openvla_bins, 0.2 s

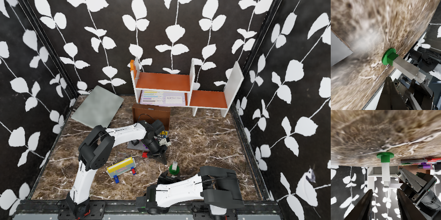R 35 305 776, 25 -26 93, -95 -26 18, 50. L -3 275 857, 53 82 22, 69 -27 -67, 0. Camera 882, 2 -65 -76

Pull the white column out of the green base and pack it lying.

128 128 128 127 128 129 133 128 128 128 128 128 128 0
